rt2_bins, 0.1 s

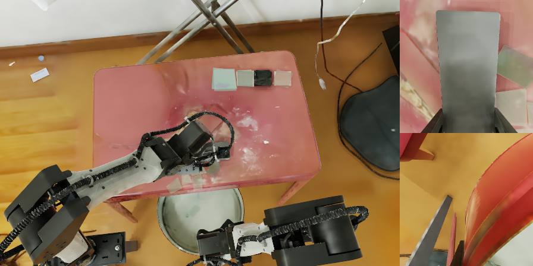R -15 -96 -95, -1 -2 -100, 74 68 -2, 4. L 233 -9 31, 28 -28 -92, -96 2 -29, 52. Camera 3 -9 856, 33 -3 -94, -11 -99 -1

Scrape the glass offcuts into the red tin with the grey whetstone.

0 128 128 128 128 129 128 255 118 128 128 128 128 128 226
